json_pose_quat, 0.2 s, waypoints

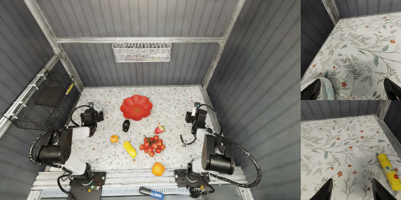R 382 -370 98, 86 -9 -50, -12 -99 -3, 62. L 410 357 84, 81 36 -47, 27 -93 -25, 96. Camera -129 -63 893, 63 -1 -78, -2 -100 -1
{"right": {"position": [0.382, -0.370, 0.098], "rotation": [0.018, 0.864, -0.057, 0.499], "gripper": 0.062}, "left": {"position": [0.410, 0.357, 0.084], "rotation": [0.177, -0.855, -0.055, -0.485], "gripper": 0.096}}

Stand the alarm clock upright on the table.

{"right": {"position": [0.375, -0.400, 0.084], "rotation": [0.044, 0.936, -0.023, 0.349], "gripper": 0.060}, "left": {"position": [0.395, 0.374, 0.072], "rotation": [0.228, -0.914, 0.049, -0.332]}}
